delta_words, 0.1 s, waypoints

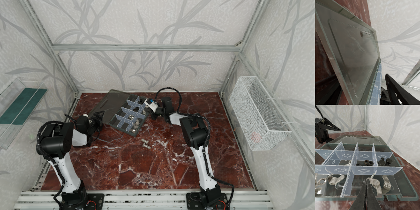R -78 828 641, -84 36 41, 42 -5 91, 0. L -366 841 591, 22 34 91, 25 -93 28, 82. Camera 888, 0 77 64, 100 0 0

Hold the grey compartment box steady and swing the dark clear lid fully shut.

R right 6 down 28 near 8 tipnear 4 tipright 2 L right 6 up 36 tipaway 9 cw 4 tipleft 11 open 1
